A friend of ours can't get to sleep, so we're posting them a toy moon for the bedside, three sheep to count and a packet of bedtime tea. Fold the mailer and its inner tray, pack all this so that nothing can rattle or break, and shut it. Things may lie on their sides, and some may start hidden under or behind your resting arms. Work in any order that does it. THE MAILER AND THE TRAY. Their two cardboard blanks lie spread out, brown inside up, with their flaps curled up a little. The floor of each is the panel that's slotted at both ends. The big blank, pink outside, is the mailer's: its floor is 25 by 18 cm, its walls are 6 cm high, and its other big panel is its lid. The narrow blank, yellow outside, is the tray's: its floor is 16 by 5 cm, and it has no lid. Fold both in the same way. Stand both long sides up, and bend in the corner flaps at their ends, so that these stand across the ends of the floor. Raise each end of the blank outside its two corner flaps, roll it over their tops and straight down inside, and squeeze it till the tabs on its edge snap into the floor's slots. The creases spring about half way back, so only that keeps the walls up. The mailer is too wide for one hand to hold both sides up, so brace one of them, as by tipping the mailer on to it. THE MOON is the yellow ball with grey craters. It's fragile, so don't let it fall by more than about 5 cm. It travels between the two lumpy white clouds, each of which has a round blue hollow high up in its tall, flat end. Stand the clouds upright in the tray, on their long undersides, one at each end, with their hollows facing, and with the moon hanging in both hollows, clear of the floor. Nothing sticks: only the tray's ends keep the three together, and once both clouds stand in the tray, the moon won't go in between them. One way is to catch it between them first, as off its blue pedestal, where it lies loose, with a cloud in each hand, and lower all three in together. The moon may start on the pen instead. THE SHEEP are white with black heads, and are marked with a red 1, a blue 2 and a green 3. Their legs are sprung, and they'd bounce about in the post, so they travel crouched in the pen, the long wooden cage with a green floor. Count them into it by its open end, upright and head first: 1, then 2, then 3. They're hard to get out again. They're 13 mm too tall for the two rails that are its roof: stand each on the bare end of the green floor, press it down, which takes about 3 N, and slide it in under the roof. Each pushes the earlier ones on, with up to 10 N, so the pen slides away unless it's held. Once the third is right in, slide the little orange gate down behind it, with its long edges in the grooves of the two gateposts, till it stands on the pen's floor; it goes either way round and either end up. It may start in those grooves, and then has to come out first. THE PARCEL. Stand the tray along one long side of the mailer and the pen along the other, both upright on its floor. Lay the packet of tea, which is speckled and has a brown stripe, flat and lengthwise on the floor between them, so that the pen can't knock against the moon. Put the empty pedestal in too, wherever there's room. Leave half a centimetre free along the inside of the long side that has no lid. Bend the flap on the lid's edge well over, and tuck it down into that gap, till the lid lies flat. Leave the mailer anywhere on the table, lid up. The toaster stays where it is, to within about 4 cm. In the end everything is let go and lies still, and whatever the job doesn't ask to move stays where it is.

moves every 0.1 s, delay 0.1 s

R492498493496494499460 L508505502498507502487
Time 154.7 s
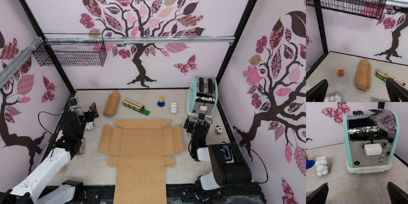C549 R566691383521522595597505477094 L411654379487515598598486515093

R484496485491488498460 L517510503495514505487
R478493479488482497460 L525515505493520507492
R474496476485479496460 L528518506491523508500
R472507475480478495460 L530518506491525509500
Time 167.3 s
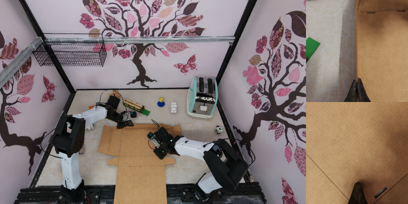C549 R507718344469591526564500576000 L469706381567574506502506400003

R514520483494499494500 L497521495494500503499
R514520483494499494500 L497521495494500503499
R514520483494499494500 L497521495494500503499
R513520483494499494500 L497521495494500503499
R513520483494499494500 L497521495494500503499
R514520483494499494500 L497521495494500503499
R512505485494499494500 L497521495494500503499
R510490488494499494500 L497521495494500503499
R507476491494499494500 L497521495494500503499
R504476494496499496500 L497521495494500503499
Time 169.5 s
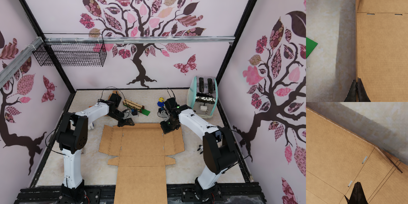C549 R519697371470595513588522543000 L470706382566575499502497400003

R512498524482517510500 L496503510503499502499
R507500510486512508500 L496503511503499502499
R506500507486511507500 L496503511503499502499
R504499506487510507500 L496503511503499502499
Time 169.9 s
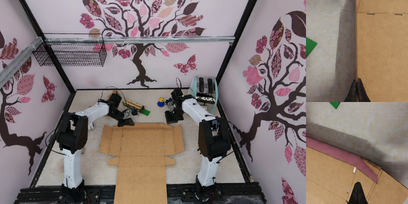C549 R524696380466594508592531526000 L470706382566575499502497400003

R504498511488510507500 L496503511503499502499
R504501505490508505500 L496503511503499502499
R503501501490507505500 L496503510503499502499
R501501499490506505500 L496503509503499502499
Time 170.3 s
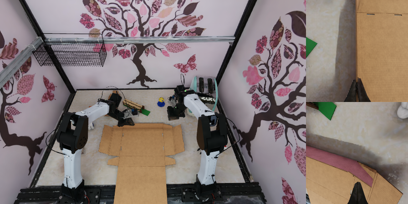C549 R526696385464593506592535516000 L470706382566575498501497400003

R500501502491505505500 L496503507503499502499
R502502502492505504500 L496503507503499502499
R501502500492504504500 L496503507503499502499
R500501499492504504500 L495503507503499502499
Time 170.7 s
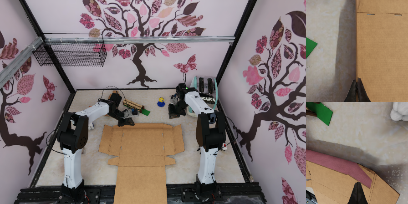C549 R527695389461592505592538508000 L470706382566575498501497400003

R500501500493504504500 L495503507503499502499
R500502499493504504500 L496503507503499502499
R499502496494503504500 L497503506503500502499
R498503494494501503500 L497503506503500502499
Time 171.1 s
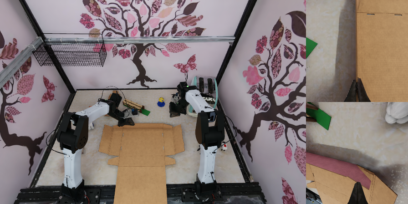C549 R528695390460592504592540504000 L470706382566575498501497400003

R497502493495500503500 L497503506503500502499
R496503494496500502500 L497503506503499502499
R496503494496500502500 L497503506503499502499
R496503494496499502500 L498502506
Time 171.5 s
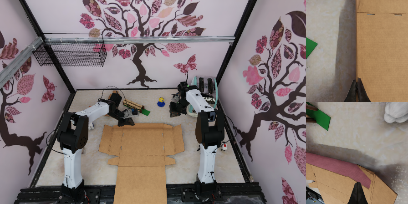C549 R528695390460592503592540503000 L470706382566575498501497400003

R496503494496499502500 L498503506
R496503494496499502500 L497502506
R496503494497499502500 L497503506
R496503494497499502500 L497503506
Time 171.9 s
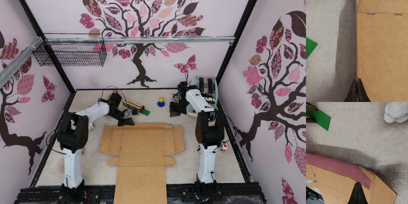C549 R528695390460592503592540503000 L470706382566575499501497400003

R497503494497499502500 L498503505
R496503494497499502500 L498503505
R496503494497499502500 L497502506
R497503494497499502500 L497502506
R496503494497499502500 L497503506
R496503494497499502500 L498503505
R497503494497499502500 L498503505
R497503494497499502500 L498503505
R496503494497499502500 L497503506
R496503494497499502500 L497503506
R496503494497499502500 L497502505
R496503494497499502500 L498503504
R497503494497499502500 L498503504
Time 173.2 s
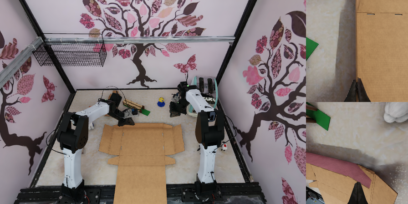C549 R528695390460591503592540503000 L470706383566575499501498400003

R497503494497499502500 L498503504
R497504495497499502500 L498503504
R498504495497499501500 L498503504
R498504495497499501500 L498502503
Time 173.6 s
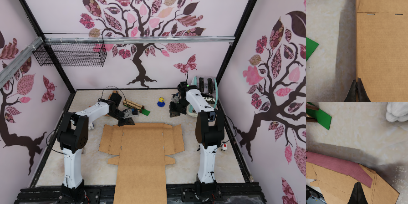C549 R527695390459591502591541502000 L470706383566575500501499400003

R499504495 L498502502
R499503496 L498503501
R499503496 L498503500
R499503496 L498503500
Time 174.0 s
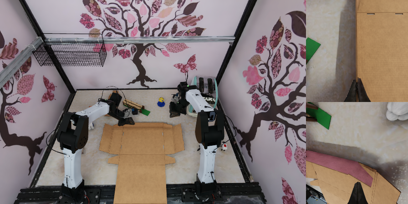C549 R527695390459591502591541502000 L470706384566575501501500400003

R499503496 L498503500
R499503496 L498503499
R499503496 L499501497498500500514
R499503497 L500500496498500500509
R499503497 L502503495498501499506
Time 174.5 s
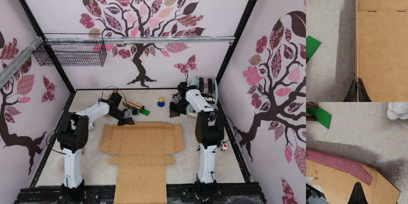C549 R527695389458591501591542502000 L469707385563578502502501400012

R500502498 L504503493497501497500
L504505492497501496500
L504506491496502496500
L504508490496502497500
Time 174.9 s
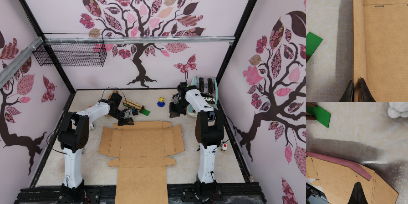C549 R527695389458591500591542502000 L469708386562578504503503400012

L504511490496502497500
L504514490497502497500
L503513490496502497500
L503513490496502498500
L503513489496502499500
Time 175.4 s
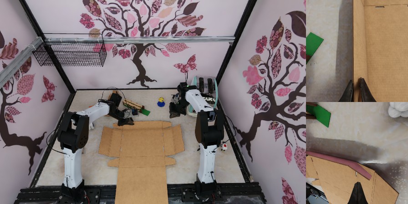C549 R527695389458591500591542502000 L469709386563578504503503400012

L503513489496502499500
L503513489496502499500
L503513489496502499500
L503513489496502499500
L503513489496502499500
L503513489496502499488
L503513489496502499488
L503513489496502499490
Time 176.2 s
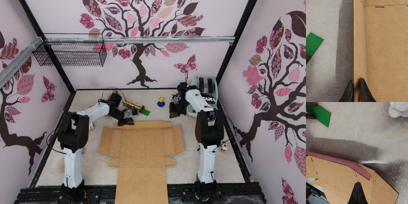C549 R527695389458591500591542502000 L469708386563577504503503400012

L502513489496502499490
L502513490496502499490
L502513490496502499490
L502513490496502499490
L502513490496502499490
L502513490497502500490
L502513490497502500490
L501514490496502500490
L502513490496502499491
L502513490496502499491
L501507495494501499514
L499501500492500500507
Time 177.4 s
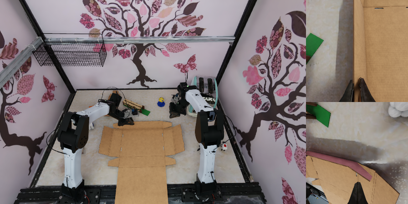C549 R527696389458591500591542502000 L469708386564577504503503400012

L499502499485500500500
L502495493480500497500
L502494488475501496500
L501494483472500495500
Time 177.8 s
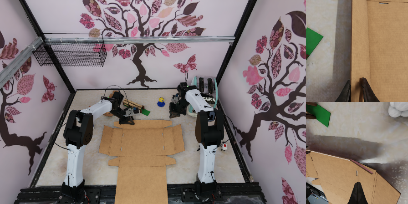C549 R527696389458591500591542502000 L469711389560580493503489401019

L500493481470500494500
L500491478469499493500
L500493477472499493500
L500494474476499493500
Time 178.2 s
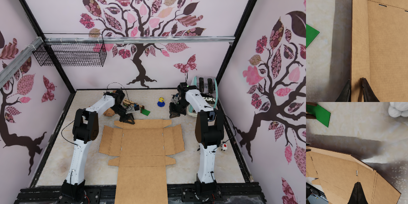C549 R527696389458591500591542502000 L469713390561577480504472404018

L501494474480499494500
L502496476484499494500
L504498479487499494500
L504500481488499494500
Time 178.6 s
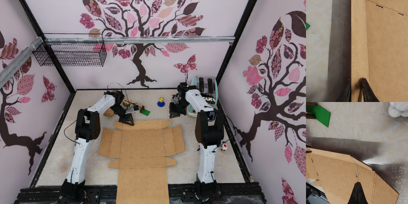C549 R527696389458591500591542502000 L468713388561575475504466406018

L504501481489499494500
L504500482490499495500
L504500483490499496500
L502500485491500497500
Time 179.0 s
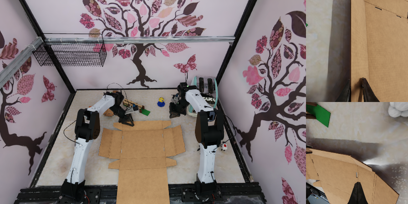C549 R527696389458591500591542502000 L468714387563573474504463407018

L502500485492500498500
L502499485492500498500
L502499485492500498500
L502499485492500498500
L501499485492500498500
L502500485492500498500
L501499486492500498500
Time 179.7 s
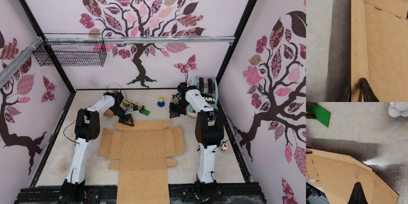C549 R527696389458591500591542502000 L468714386564572473504462408018

L501499487493500498500
L501499487493500498500
L501499487493500498482
L501499487493500499482
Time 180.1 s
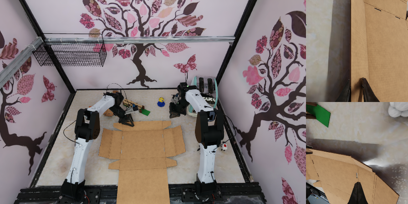C549 R527696389458591500591542502000 L469712384566569470504457410010

L501501490495501499487
L501509499
L501511503504502501500
L501511503504502501500
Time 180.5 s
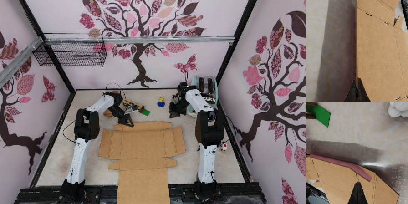C549 R527696389458591500591542502000 L469710382567567467505452412003

L501511503504502501500
L501511503504502501499
L501511503504502501499
L501511503504502501499
L501511503504502501499
L501511503504502501499
L501511503504502501499
L501511503504502501499
L501511503504502501499
L501507504510502501499
L501504504517502501499
L502501505523503501499
L502498508526502501499
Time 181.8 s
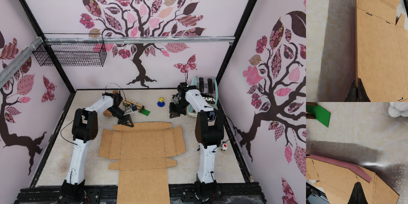C549 R527696389458591500591542502000 L469710381566570474504461408003

L502498511526502501499
L502498514527501501499
L501498516528501501499
L501498518529501501499
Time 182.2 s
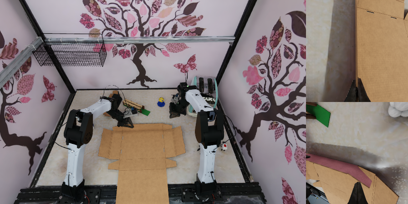C549 R527696389458591500591542502000 L469709379566575488504480402003

L501499519524501501499
L501499521519501501499
L501499521515501501499
L500499519513501501499
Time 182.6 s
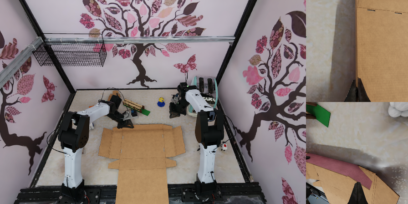C549 R527696389458591500591542502000 L469709380565576494503489401003

L500499517511501501499
L499500516511500501499
L499500515510500501499
L499500515510500501499
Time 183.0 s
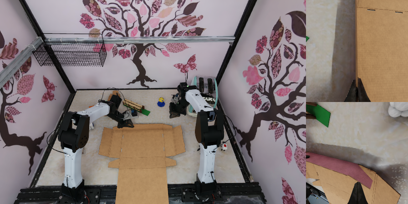C549 R527696389458591500591542502000 L469709380565576495503490401003

L500499515510500501499
L500500515510500501499
L499496516510500501499
L499492516510500501499
L499490515509500501499
L499488514508500501499
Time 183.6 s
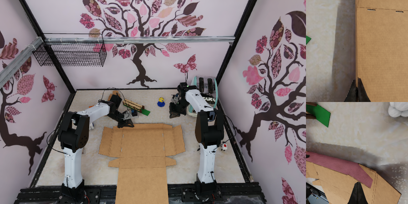C549 R527696389458591500591542502000 L469709381565576496503493400003

L499489513508500500499
L500490512507500500499
L500493510506500500499
L501496509506500500499
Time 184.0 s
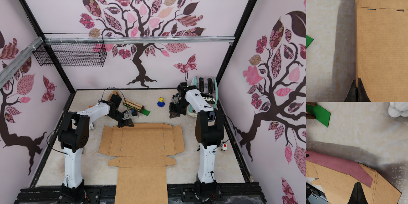C549 R527696389458591500591542502000 L469709382565576497502495400003

L500497509505500500499
L500498508505499500499
L500497507504499500499
L500497506503499500499
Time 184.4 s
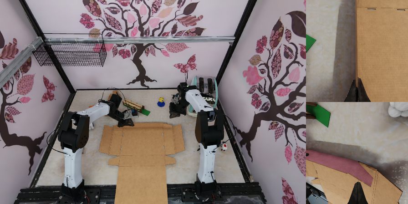C549 R527696389458591500591542502000 L469709383565576499502497400003

L499497505
L499497505
L499497505
L500497504
L500497504
L500497504
L499497505
L499497505
L499497504
L500497504
L500497504
L500497504
L500497504
L500497504
L499497504
L499497503
L500498502
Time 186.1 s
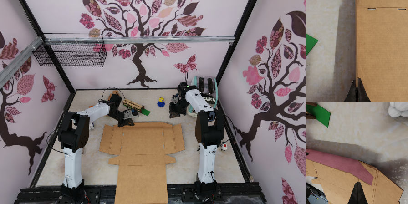C549 R527696389458591500591542502000 L469709384565576500502499400003

L500498501
L500498501
L499498501
L499498500
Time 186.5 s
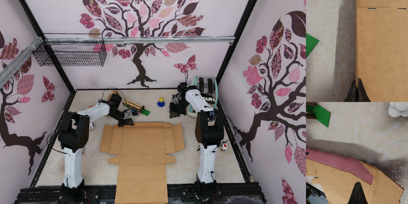C549 R527696389458591500591542502000 L469709384565576501502499400003

L500498500
R501513501 L500498500
R502526501 L500498500
R502535502 L499498500
R502537505 L500498500
R500525501504500501500 L500498500
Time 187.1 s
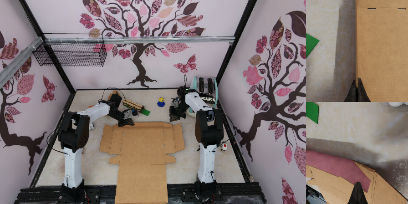C549 R528705386459591496591541500000 L469709384565576501502499400003

R497513494505500501500 L500498500
R495502487505500501500 L499498500
R492490485507500501500 L499498500
R486482488508500502500 L499498500
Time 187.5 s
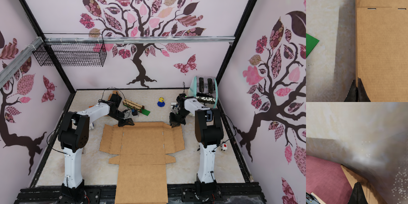C549 R529714380459591494591541498000 L469709384565576501502499400003

R479480491508499502500 L500498500
R480479490507499502500 L500498500
R484477488506500501500 L500498500
R499463486505501501500 L499498500
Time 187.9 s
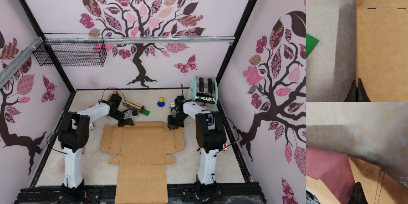C549 R524710375459591497591541500000 L469709384565576501502499400003

R510451485505501501500 L500498500
R515453481509495501500 L500498500
R516461476513489502500 L500498500
R514476471516484502500 L499498500
